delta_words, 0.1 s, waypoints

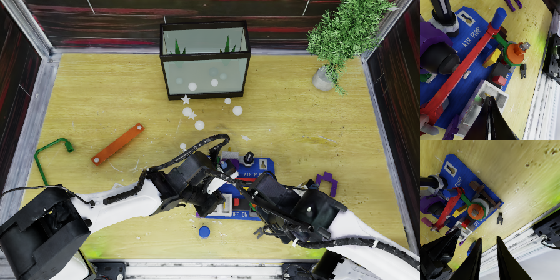R 157 743 134, -7 98 19, 64 19 -74, 24. L 39 809 189, 64 77 1, 45 -36 -82, 0. Camera 857, 1 91 42, 100 -1 0

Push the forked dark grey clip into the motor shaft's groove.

R right 1 down 40 near 15 tipnear 3 cw 3 tipright 7 close 1 L left 18 down 20 near 12 tipnear 3 tipleft 4
